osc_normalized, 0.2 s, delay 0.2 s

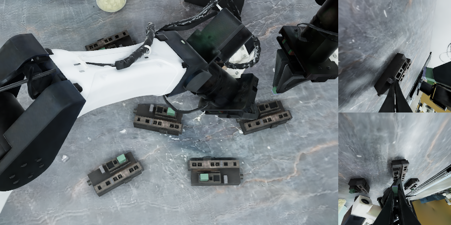R 296 -203 89, -25 31 -92, -95 -28 16, 10. L 264 -160 35, -14 -68 -72, -28 -67 68, 0. Camera -5 -1 701, 37 -1 -93, 0 -100 1

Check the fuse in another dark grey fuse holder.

[-0.005, 0.000, -0.042, 0.004, 0.000, -0.005, 0.95, 0.000, 0.000, 0.000, 0.001, -0.005, -0.004, 1.00]
